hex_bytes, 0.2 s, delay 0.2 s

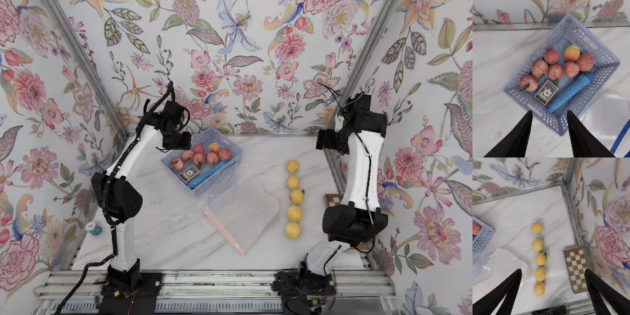R 344 563 513, 10 88 46, 98 0 -22, 92. L -221 665 611, 8 90 42, 100 -6 -7, 52. Camera 880, 0 77 64, 100 0 0

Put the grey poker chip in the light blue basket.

800800800800800800037800800800800800800712
